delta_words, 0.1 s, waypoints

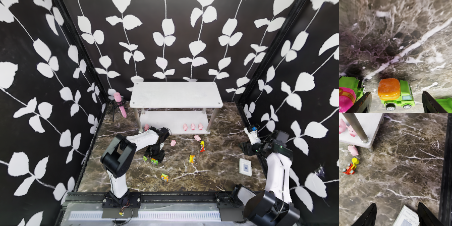R 432 726 362, -18 77 61, 96 1 27, 58. L -82 876 325, -7 98 -19, 92 0 -38, 69. Camera 906, 1 78 63, 100 -1 0

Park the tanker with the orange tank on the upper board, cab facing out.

R away 1 tipaway 0 open 1 L left 1 down 9 near 3 tipaway 1 tipright 1 close 1
